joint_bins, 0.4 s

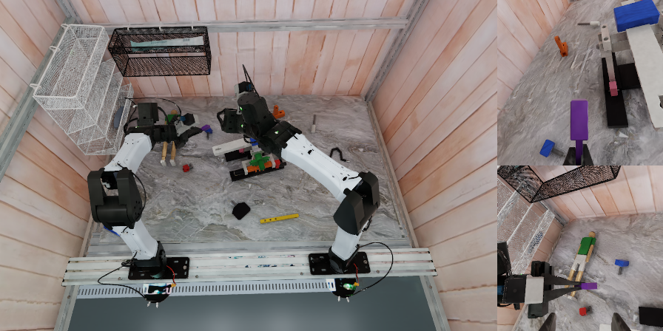R joints 43 102 99 -23 2 37, 400 62 313, 68 59 -44, 34 -78 -53, 41. L joints 1 102 78 -25 55 63, 438 170 188, 38 -81 -45, -92 -27 -29, 4. Camera -148 -5 966, 49 0 -87, -2 -100 -1

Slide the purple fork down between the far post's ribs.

129 133 136 130 127 130 117 124 134 148 171 162 87 0
